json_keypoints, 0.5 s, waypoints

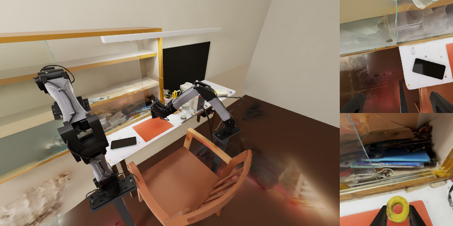R 415 -17 71, 89 -3 -45, -4 -100 -2, 30. L 273 444 307, 48 0 -88, 0 -100 0, 90. Camera -402 326 689, 70 -42 -58, -51 -86 0
{"right": {"points": [307.6, -14.0, 124.8, 416.0, 8.0, 71.9, 414.0, -42.1, 70.8]}, "left": {"points": [216.3, 443.5, 412.1, 273.5, 388.9, 306.5, 273.4, 498.5, 306.6]}}

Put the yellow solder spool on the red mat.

{"right": {"points": [279.2, 26.5, 101.6, 386.7, 46.6, 48.5, 386.6, 7.2, 48.0]}, "left": {"points": [216.6, 443.6, 412.1, 273.7, 388.5, 306.5, 273.6, 498.9, 306.6]}}
